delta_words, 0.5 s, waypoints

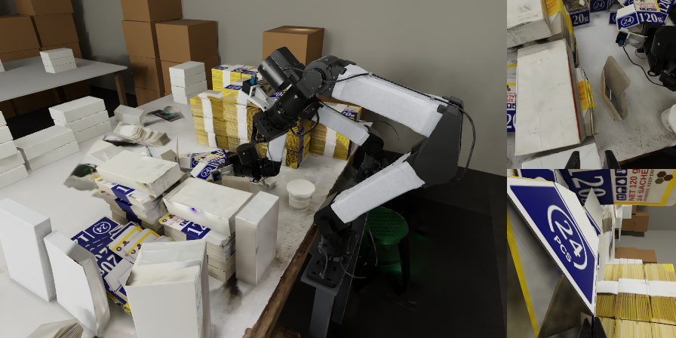R -124 640 1105, -72 26 65, -14 -96 22, 3. L 12 335 712, -48 75 45, 68 0 73, 19. Camera 715, 0 51 86, 100 0 0

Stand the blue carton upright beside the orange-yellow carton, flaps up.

R right 7 up 59 near 14 tipaway 0 close 2 L left 1 away 3 tipaway 1 open 16
